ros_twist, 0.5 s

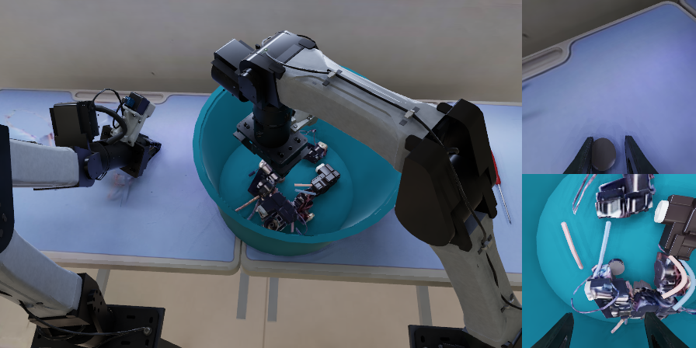R 288 37 87, -1 3 -100, -66 -75 -2, 67. L 358 289 13, 64 -34 -68, -47 -88 0, 31. Camera -72 7 719, 47 6 -88, 7 -100 -3

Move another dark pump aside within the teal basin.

right_twist: {linear: {x: -0.002, y: 0.000, z: 0.000}, angular: {x: 0.00, y: 0.00, z: -0.01}}
right_gripper: {position: 0.068}
left_twist: {linear: {x: -0.021, y: -0.006, z: 0.127}, angular: {x: -0.04, y: 0.24, z: 0.06}}
left_gripper: {position: 0.031}
